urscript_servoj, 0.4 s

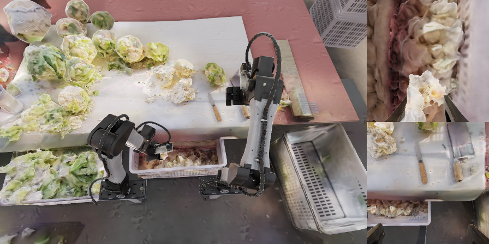R joints -14 77 99 -85 -7 -11, 272 -277 313, 47 1 -88, -1 -100 -2, 93. L joints -25 107 25 3 24 59, 186 68 -81, -1 -45 -89, -100 -5 3, 40. Camera -149 -40 945, 46 -2 -89, -4 -100 0
servoj([-0.2411, 1.3451, 1.7229, -1.4750, -0.1239, -0.1940]) # right
rq_move(0) # right
servoj([-0.4370, 1.8649, 0.4392, 0.0592, 0.4199, 1.0321]) # left
rq_move(145) # left

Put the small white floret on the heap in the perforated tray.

servoj([-0.4502, 2.0473, 0.4197, 0.2930, 0.4199, 1.0172]) # left
rq_move(158) # left
